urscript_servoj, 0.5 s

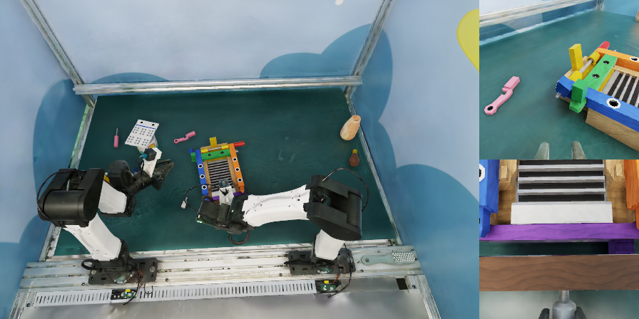R joints 74 95 51 -32 28 60, 164 -21 55, 51 9 -85, 17 -98 0, 16. L joints -2 98 17 63 42 12, 338 181 94, 68 -69 -24, -71 -70 0, 16. Camera -196 -40 946, 54 -3 -84, -5 -100 0
servoj([1.2977, 1.6506, 0.8975, -0.5523, 0.4890, 1.0493]) # right
rq_move(211) # right
servoj([-0.0370, 1.7169, 0.2894, 1.1037, 0.7274, 0.2099]) # left
rq_move(211) # left

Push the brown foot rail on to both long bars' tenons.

servoj([1.2793, 1.6612, 0.9022, -0.5371, 0.4917, 1.0319]) # right
rq_move(255) # right
rq_move(214) # left
